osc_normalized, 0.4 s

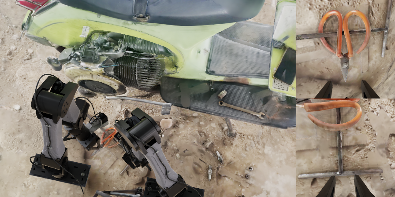R 146 -24 54, 20 25 -95, 85 -52 4, 32. L 149 141 78, -9 -37 -93, -52 -78 36, 48. Camera -155 -150 1559, 34 7 -94, 21 -98 0

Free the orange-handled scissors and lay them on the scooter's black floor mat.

[-0.004, 0.000, 0.003, 0.002, -0.005, 0.004, 0.30, 0.000, 0.000, 0.000, 0.000, 0.000, 0.000, -0.06]
